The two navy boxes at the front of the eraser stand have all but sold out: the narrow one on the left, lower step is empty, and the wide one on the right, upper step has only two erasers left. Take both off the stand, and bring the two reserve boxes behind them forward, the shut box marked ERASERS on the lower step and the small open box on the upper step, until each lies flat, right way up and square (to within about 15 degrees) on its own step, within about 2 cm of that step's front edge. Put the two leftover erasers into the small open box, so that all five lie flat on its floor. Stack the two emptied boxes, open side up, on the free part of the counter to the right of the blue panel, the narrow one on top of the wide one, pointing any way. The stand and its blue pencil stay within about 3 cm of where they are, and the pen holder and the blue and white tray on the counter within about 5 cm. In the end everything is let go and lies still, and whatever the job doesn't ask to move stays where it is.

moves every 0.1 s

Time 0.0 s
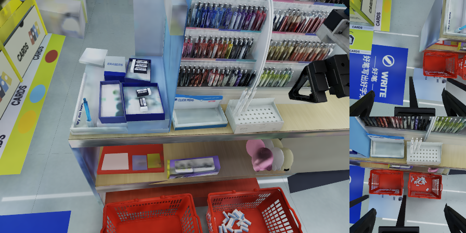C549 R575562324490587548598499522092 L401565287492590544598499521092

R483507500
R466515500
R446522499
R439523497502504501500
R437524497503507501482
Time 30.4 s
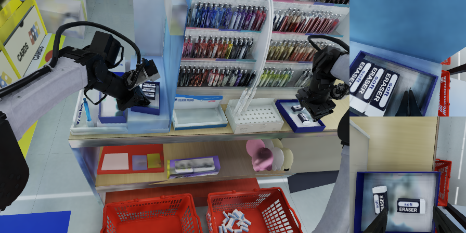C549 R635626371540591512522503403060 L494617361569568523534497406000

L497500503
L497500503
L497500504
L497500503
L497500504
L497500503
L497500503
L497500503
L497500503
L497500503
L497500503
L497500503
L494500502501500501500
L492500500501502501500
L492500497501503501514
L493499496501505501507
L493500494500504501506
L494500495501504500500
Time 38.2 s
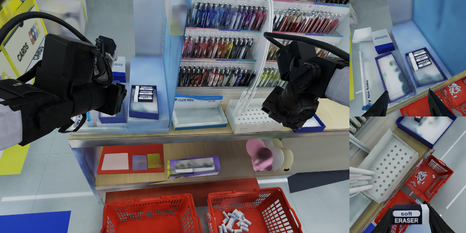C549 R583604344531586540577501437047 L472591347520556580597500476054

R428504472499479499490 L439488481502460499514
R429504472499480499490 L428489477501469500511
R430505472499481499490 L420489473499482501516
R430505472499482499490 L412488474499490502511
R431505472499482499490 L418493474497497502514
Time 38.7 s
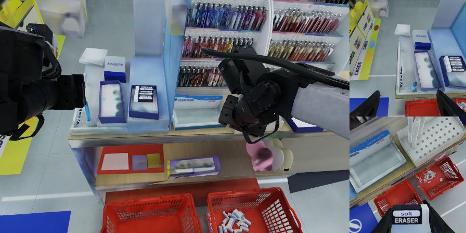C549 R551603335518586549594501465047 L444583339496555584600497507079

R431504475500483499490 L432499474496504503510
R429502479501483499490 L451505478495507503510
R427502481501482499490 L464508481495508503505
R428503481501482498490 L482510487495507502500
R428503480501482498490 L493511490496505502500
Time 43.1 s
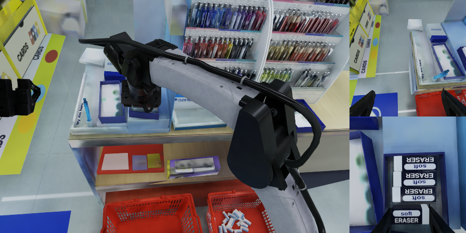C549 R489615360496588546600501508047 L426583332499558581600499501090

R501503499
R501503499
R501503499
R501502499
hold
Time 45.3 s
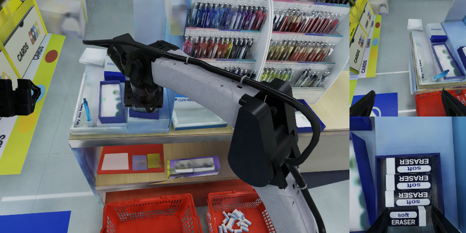C549 R491617361497589546600500506055 L426583332499559581600499501090

R500459486505498505500
R497457468505496504500
R496455447506495503500
R492455432506494503500
R495457423505494503500
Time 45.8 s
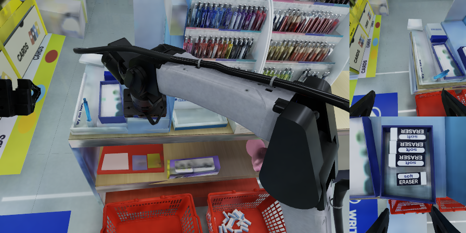C549 R492610344497588547599497512055 L426583332499559581600499501090

R502459425505495503500
R528464443506498504500
R549469458507500504500
R565475481507500504500
R571480498507500504500
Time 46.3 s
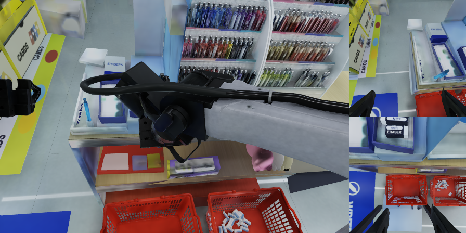C549 R508603324494586551599498515055 L426583332499559581600499501090

R575486510506499503500
R574491511505496502500
R570493510504493502500
R567494509503491501500
R564496510503489501500
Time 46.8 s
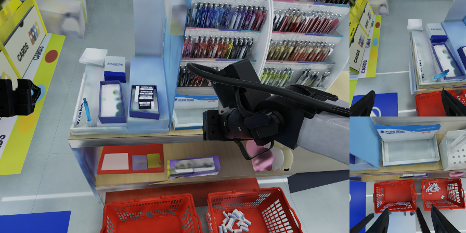C549 R542603332496583556600499509055 L426583332499559581600499501090

R562497511504487502500
R560498511504486502500
R557498512504485502500
R554498513505483502500
R553498515506483502500
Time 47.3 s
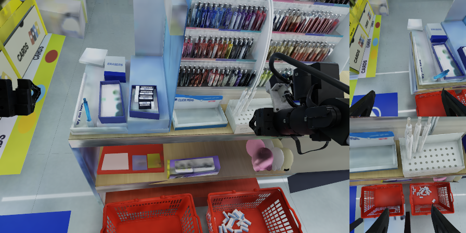C549 R575605339495581559600499509055 L426583332499559581600499501090

R552500516505482502500
R551503518505482503500
R550497527508483503500
R550488537512483502500
R547490545513484501504
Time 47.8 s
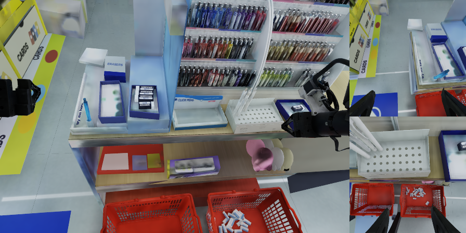C549 R603613346488581557599503516056 L426583332499559581600499501090

R546494550513485500500
R540498557512486500500
R537501561512488499500
R534502564512489499500
R533503563511491500500
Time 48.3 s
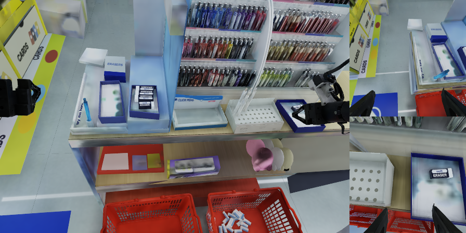C549 R623621368483577561597501526058 L426583332499559581600499501090

R529502556511492500500
R524502549510493500500
R517500539508494500500
R513499533507495501500
R506493521506495501500
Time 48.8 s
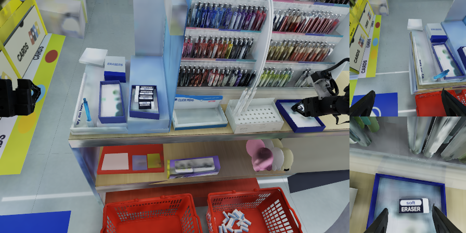C549 R633629384482574564596499529058 L426583332499559581600499501090

R501488513505496501500
R498484508505496501500
R498482508505496501500
R497484507505496501500
R497485507505497501500
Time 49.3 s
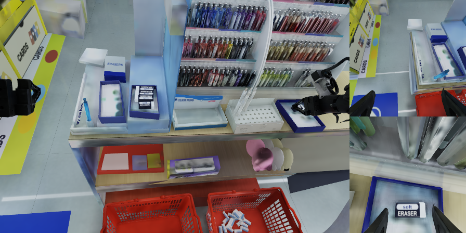C549 R634629385481574565595499530058 L426583332499559581600499501090

R498488505504497501500
R499491504503498501500
R500493503
R499498500
hold
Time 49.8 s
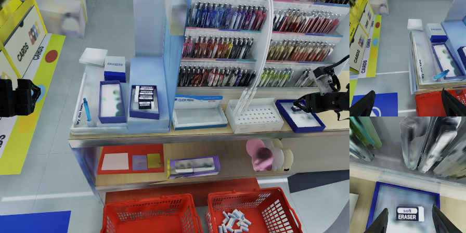C549 R633626387478571567595498532058 L426583332499559581600499501090

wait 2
R501512496497502502500
R502524493495503504500
R502532492493503505500
R500537491492503505500
R499528493494502504500
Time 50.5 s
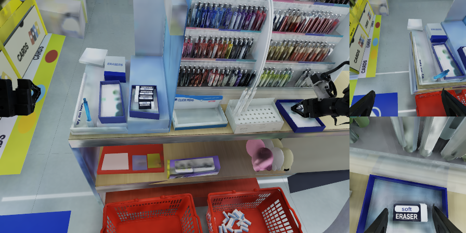C549 R634633385477573564595503531058 L426583332499559581600499501090

R498515495497502503500
R499510496497502502500
R498510496497502502500
R499510496497502502500
R499510496497502502500
R499506497498502501489
R499502498499502501489
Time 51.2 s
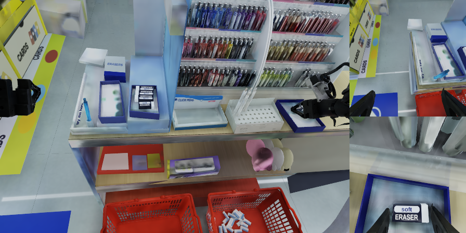C549 R634633385477573564595504530051 L426583332499559581600499501090

R499500497499501500483
R499498498500501500488
R500486499502500498491
R501473500504500497491
R502464501506500495491
R502454502508500494490
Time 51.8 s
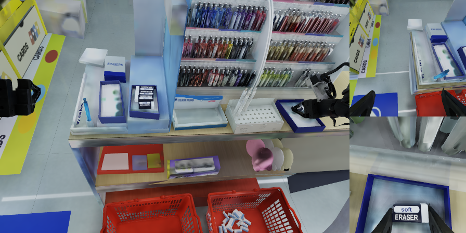C549 R634633385477573564595504530045 L426583332499559581600499501090

R502455503507500494490
R503459503507500495490
R502467502506500496490
R502472502505500496490
R502472502505500496490
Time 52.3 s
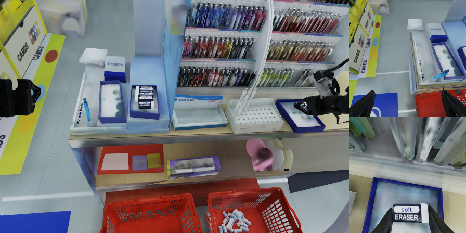C549 R634628385478572566595502530045 L426583332499559581600499501090

R502472502505500496490
R502475501504500496490
R501483501503500497490
R501495500
R500504499
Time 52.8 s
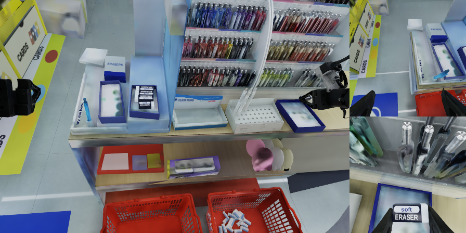C549 R635620386480569569595497530045 L426583332499559581600499501090

R500506499
R500504500
R500503500
R500503500
R500503500
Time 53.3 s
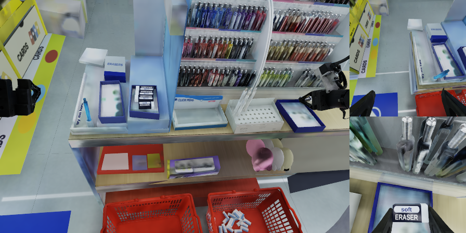C549 R635621386481570569596497529045 L426583332499559581600499501090

R499503500
R499503500
R500503500
R500502500
R500502500
R500502500
R500502500
R489497488498500501490
R478493477497500501490
R467481459496502500490
R463463451498503498490
R459454448498503497490
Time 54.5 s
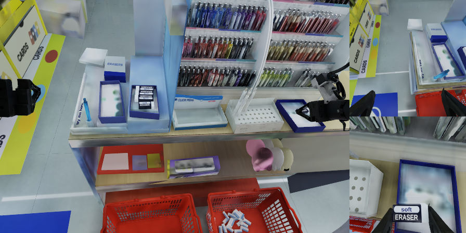C549 R625620369481575563596501528045 L426583332499559581600499501091

R455457448498503498490
R448469449495504500490
R443478451494504501490
R437483459495504500490
R433486465497504500490
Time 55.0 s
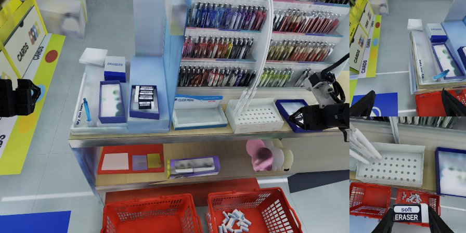C549 R602608349483578560596500527045 L426583332499559581600499501091

R430490471497505500490
R430494475497506501490
R430496478497508501490
R432497479497509501490
R433497480497510500490
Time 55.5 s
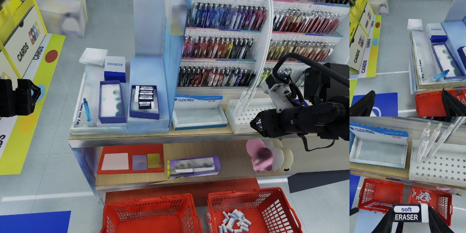C549 R568605339481580557595500531045 L426583332499559581600499501091

R435497480498511500490
R437498479497512500490
R439497480498513500490
R438494483499513500490
R435489489501513500490
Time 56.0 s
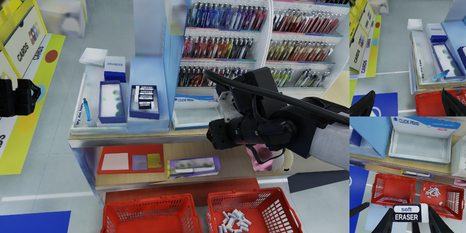C549 R537607328483584552595500531045 L426583332499559581600499501091

R432487491502513501490
R431486491503512501490
R429487492503512502490
R428487492503511502490
R428487505503512503490
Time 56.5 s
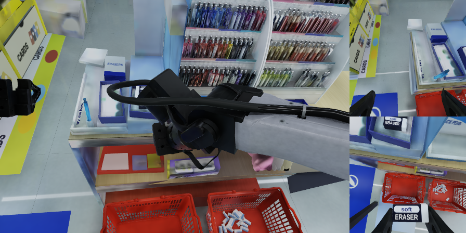C549 R507605322488586550596498527045 L426583332499559581600499501091

R428486517502513504490
R450486545501516506490
R470487565500517507490
R487492568500514506490
R496499566500512506490
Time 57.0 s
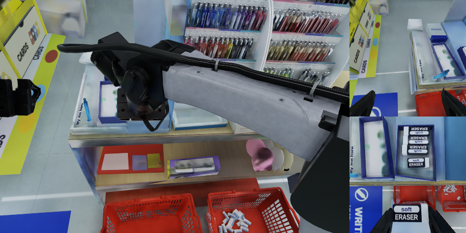C549 R491602341492586550599503511045 L426583332499559581600499501091

R497508547499506503490
R494513534
R494510519
R495505510
R496499505
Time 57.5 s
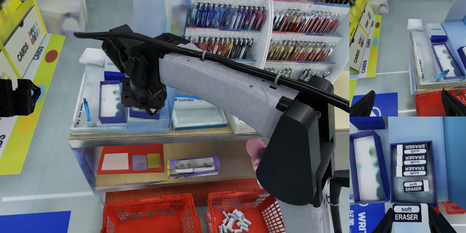C549 R490606351492587549600505507045 L426583332499559581600499501091

R496497505
R497498505
R497498505
R498499504
R499501503
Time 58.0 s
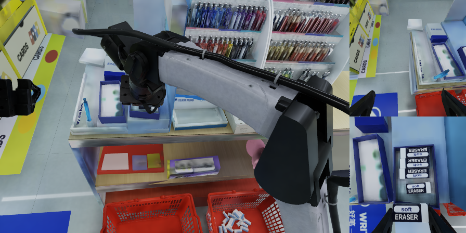C549 R489605352491586550600506507045 L426583332499559581600499501091

R501502502
R501501501
hold
hold
R503509501500501498490
R504518502498502497490
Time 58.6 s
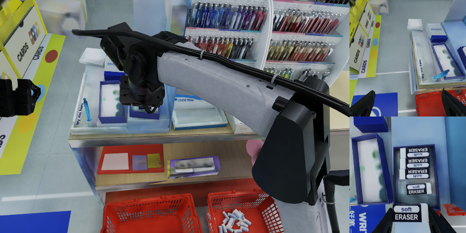C549 R489606352492587549600505507045 L426583332499559581600499501091

R504524501497501496490
R503527500496501496490
R502519499497501497490
R502511499
R502505499
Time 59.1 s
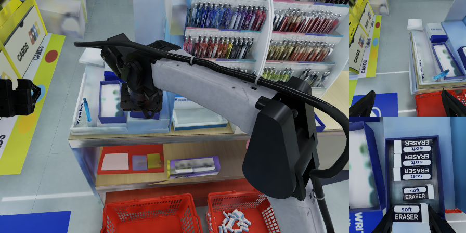C549 R490612353496589546600502507045 L426583332499559581600499501091

R501503499
R501503499
R501503499
R501503499
R501503499
R501503499
R502503499
R501503499
R501503499
R501502499
R501502499
R501502500
R500502500
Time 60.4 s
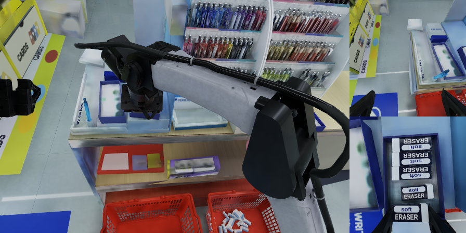C549 R490613352496589546600501506045 L426583332499559581600499501091

hold
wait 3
R502500503501500499490
R505499507
R508499510
R509499512
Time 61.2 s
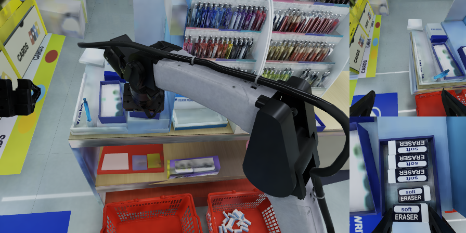C549 R492613354497589546600501505045 L426583332499559581600499501091

R505499509
R502499506
R499502503
R499505502500498499490
R500508501499499498490
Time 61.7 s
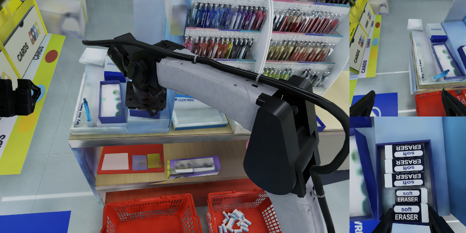C549 R493614356497588547600501504045 L426583332499559581600499501091

R501511500498499497490
R501509500498499497506
R500503500
R500502500499498499514
R499502500499498499509
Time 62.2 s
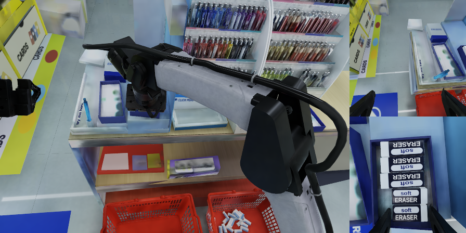C549 R493616356499589547600499504053 L426583332499559581600499501091

R499488499501498501500
R498474499503498504500
R498466499504498505500
R498457499506498506500
R486457502506497506500
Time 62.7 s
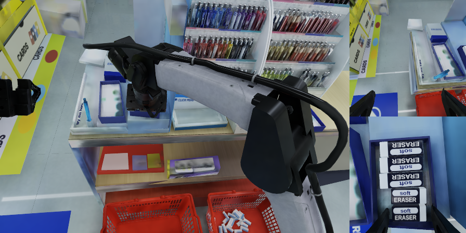C549 R494615356499589546600499504055 L426583332499559581600499501091

R474458505505497506500
R461464513510491507500
R455484517512486505500
R457504511510483500463
R460508509509482499463
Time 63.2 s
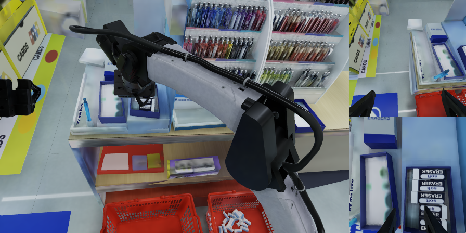C549 R482609364489582556599505513027 L426583332499559581600499501091

R466505508507487499483
R470501507505491500500
R477496503503494501500
R484493498502495501500
R488488496502496501500
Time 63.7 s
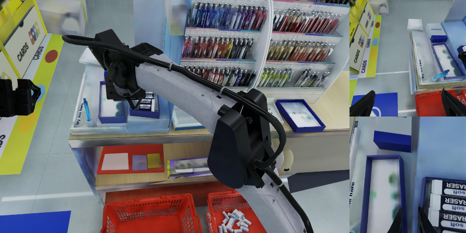C549 R476614367486581557598502520019 L426583332499559581600499501091

R488485496502496502500
R488487496502497502500
R489490495502497502500
R491493495501497501500
R495495497
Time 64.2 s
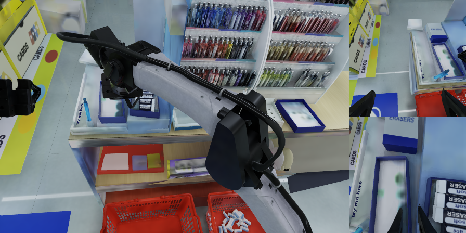C549 R474612366484580558597503523019 L426583332499559581600499501091

R497495499
R500497500
R500498500
R500498500
R500498500
R500498500
R500498500
R500497501
R500497501
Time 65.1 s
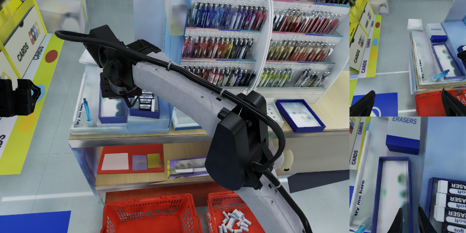C549 R473610366483580558597503524019 L426583332499559581600499501091

R501498501
R501502500
R501503500
R502503500
R501513499499500498500
R501523498497500497500
R501534497496500495500
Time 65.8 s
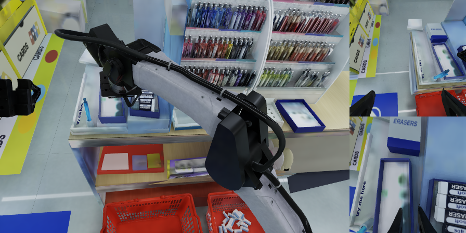C549 R473611366483580558597504524019 L426583332499559581600499501091

R501542496495499493500
R501545495494499493500
R502542495495499493500
R502529496496500495500
R501520496497500497500
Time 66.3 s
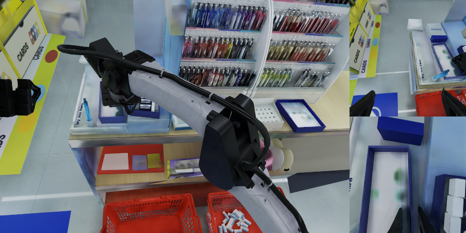C549 R473620366486582555597500524019 L426583332499559581600499501091

R501518496498500497500
R501517497498500497500
R502518497498500497494
R502518496498500497494
R501512497498500497492
R502504497499500498495
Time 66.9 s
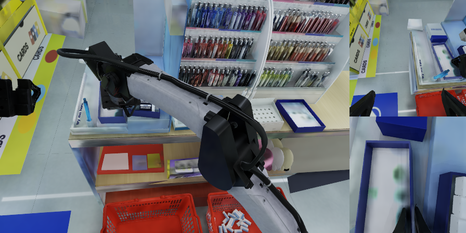C549 R473622365487583554597499524009 L426583332499559581600499501091

R502499500500500499490
R501497500500500500493
R501486500501500502500
R500474500503500503500
R500465500504500505500
R500456501505500506499
R500457500505500506499
R500457501505500506499
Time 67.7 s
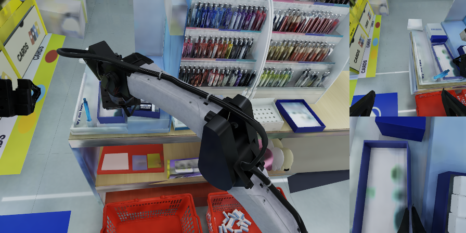C549 R473621365487583554597499524002 L426583332499559581600499501091

R500458501505500506499
R499459501505500506499
R500459501505500506499
R500459501505500506499
R499462501505500505498
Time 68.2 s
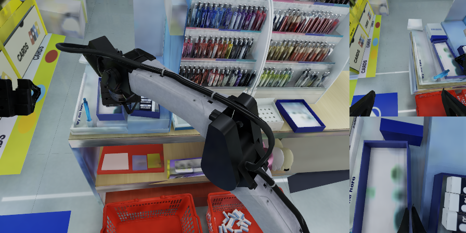C549 R473616365485582556597501524002 L426583332499559581600499501091

R499472501503500504498
R499487501
R499496501
R498497502
R498498502
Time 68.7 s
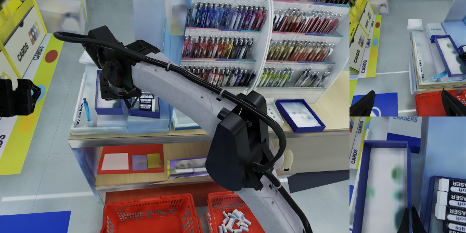C549 R473611365483580558597503524002 L426583332499559581600499501091

R499499502
R500502501
R500504500
R501505500
R501505500
R500505500
R501505500
R503495490500503499498
R506487479501506498498
R511476458501510496498
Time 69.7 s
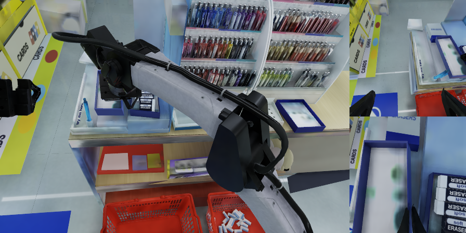C549 R474611362486581557597501522003 L426583332499559581600499501091

R513462441503514497498
R513455432505513500498
R514459430506513503498
R521472431504512502498
R525484431503512501498
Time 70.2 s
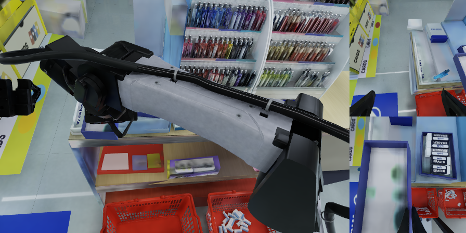C549 R477598332494581558599498514003 L426583332499559581600499501091

R539492440502517501498
R552494448502522501498
R569495471502530503498 L513502511501500500500
R577495490503535504498 L525504522502499500500
R581498503503536504498 L540508538504496501500
